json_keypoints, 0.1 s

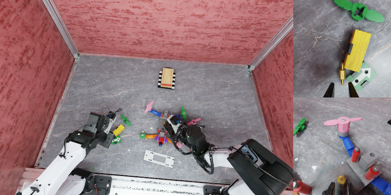R 289 -35 47, 60 68 -42, 75 -67 0, 17. L 215 250 51, 34 -13 -93, -37 -93 -1, 20. Camera 25 54 827, 47 3 -88, 8 -100 1
{"right": {"points": [216.7, -116.2, 98.0, 275.2, -22.6, 47.3, 303.0, -47.5, 47.2]}, "left": {"points": [173.5, 265.3, 162.2, 207.4, 231.6, 50.4, 221.9, 268.5, 50.6]}}

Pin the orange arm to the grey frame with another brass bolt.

{"right": {"points": [207.6, -127.5, 120.5, 265.8, -33.7, 69.9, 293.6, -58.3, 69.8]}, "left": {"points": [173.1, 265.4, 161.9, 207.3, 231.9, 50.1, 221.5, 268.1, 50.4]}}
